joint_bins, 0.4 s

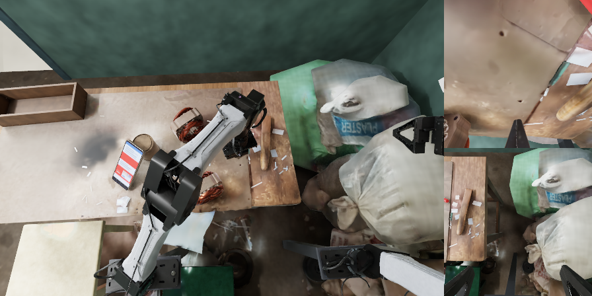R joints -12 77 98 -83 -7 -11, 280 -347 321, 48 2 -88, 2 -100 -2, 95. L joints -38 139 122 -78 10 -53, 335 13 54, -18 -7 -98, 26 -96 2, 0. Camera 113 78 727, 35 -2 -94, -5 -100 0

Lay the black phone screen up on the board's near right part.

128 128 128 128 128 128 255 129 132 124 134 130 128 0
